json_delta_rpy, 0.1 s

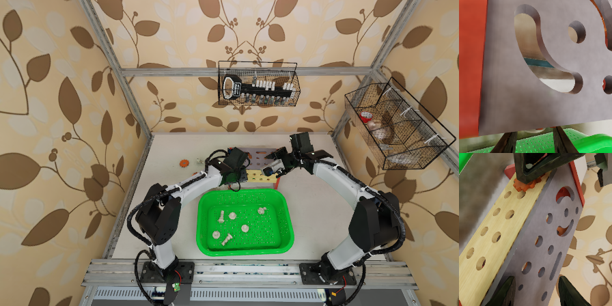R 402 -107 183, 44 58 -68, 58 40 71, 46. L 360 24 125, 45 -29 -85, 3 -94 34, 39. Camera -112 57 875, 63 2 -77, 1 -100 -1

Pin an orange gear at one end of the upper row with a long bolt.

{"right": {"position": {"x": -2.5, "y": 2.2, "z": 8.4}, "rotation": {"roll": 0.6, "pitch": 1.3, "yaw": -1.3}}, "left": {"position": {"x": -10.4, "y": 1.2, "z": 2.6}, "rotation": {"roll": 0.0, "pitch": 0.2, "yaw": 0.0}, "grip": 0.42}}
